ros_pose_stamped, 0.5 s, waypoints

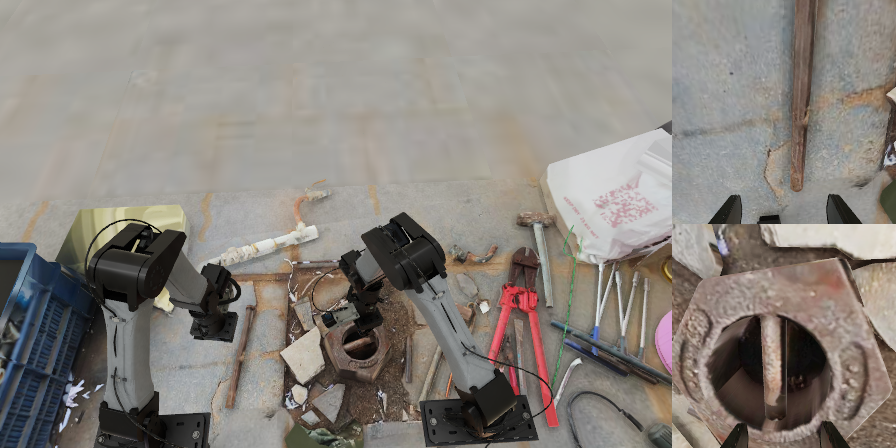R 275 -115 107, -22 12 -97, 94 30 -18, 42. L 252 245 158, -1 0 -100, -14 -99 0, 49. Camera -112 -46 1201, 55 -2 -83, -5 -100 -1
right_pose: {position: {x: 0.2752, y: -0.1154, z: 0.1066}, orientation: {x: -0.589, y: -0.798, z: 0.019, w: 0.125}}
right_gripper: {position: 0.0418}
left_pose: {position: {x: 0.2523, y: 0.2448, z: 0.1578}, orientation: {x: -0.997, y: 0.073, z: 0.005, w: 0.001}}
left_gripper: {position: 0.0492}

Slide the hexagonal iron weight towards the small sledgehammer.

right_pose: {position: {x: 0.2602, y: -0.1169, z: 0.1038}, orientation: {x: -0.586, y: -0.799, z: 0.026, w: 0.132}}
right_gripper: {position: 0.0420}
left_pose: {position: {x: 0.2522, y: 0.2442, z: 0.1578}, orientation: {x: -0.997, y: 0.071, z: 0.005, w: 0.002}}
left_gripper: {position: 0.0504}
